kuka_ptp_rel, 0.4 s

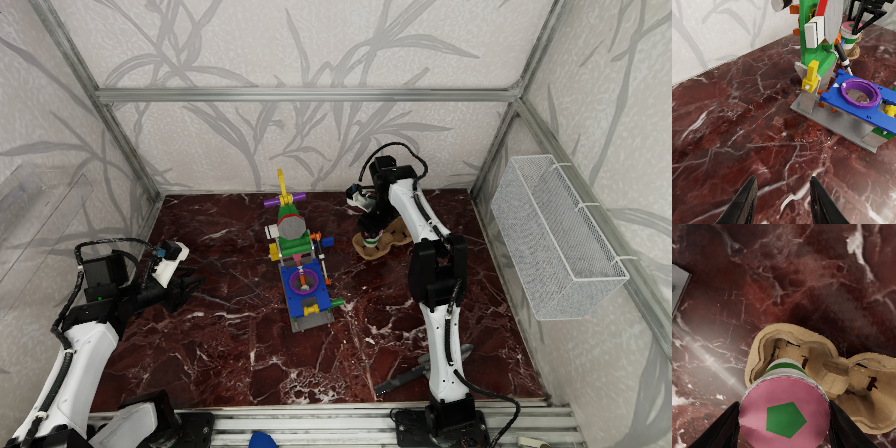R joints 12 134 129 -74 -8 -34, 485 -179 121, 16 18 -97, 73 -68 0, 63. L joints 16 57 40 -29 45 36, 286 253 201, 66 -56 -50, -65 -76 1, 38. Camera -121 -72 892, 63 0 -78, -1 -100 0

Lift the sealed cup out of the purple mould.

R: PTP_REL {A1 -0.04, A2 -0.28, A3 -0.87, A4 0.65, A5 0.02, A6 0.04}
R: GRIP(57.3)
L: GRIP(38.2)
